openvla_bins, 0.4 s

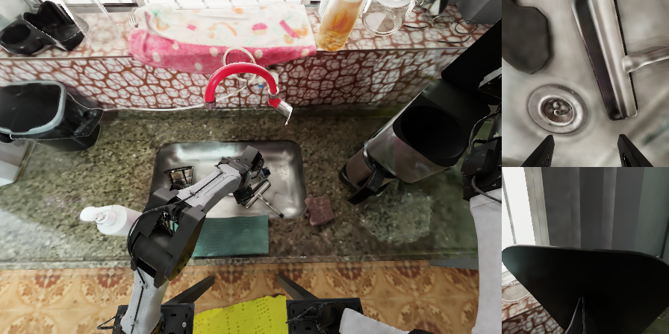R 465 -189 309, 51 -84 18, 86 48 -19, 0. L -39 87 761, 0 30 95, 45 85 -27, 63. Camera 679, 1 -39 -92

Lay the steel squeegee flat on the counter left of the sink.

128 128 128 128 128 128 0 160 129 141 134 140 90 172
